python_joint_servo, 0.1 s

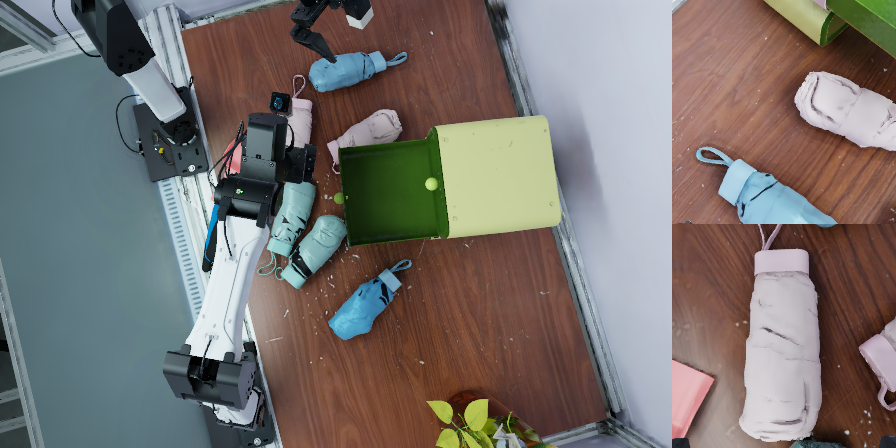R joints 66 119 106 -46 0 0, 217 175 144, 20 47 -86, 91 -41 -1, 79. L joints 19 97 88 -64 39 67, 378 325 213, 44 -53 -73, -80 -60 -5, 87. Camera 269 -38 915, 1 6 -100, 97 -25 -1
right.servo_j([1.144, 2.081, 1.857, -0.796, -0.008, -0.003])
right.gripper.move(0.079)
left.servo_j([0.330, 1.699, 1.543, -1.110, 0.683, 1.170])
left.gripper.move(0.087)

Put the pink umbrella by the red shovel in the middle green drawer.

right.servo_j([1.153, 2.090, 1.837, -0.801, 0.001, 0.002])
left.servo_j([0.337, 1.716, 1.556, -1.150, 0.723, 1.163])
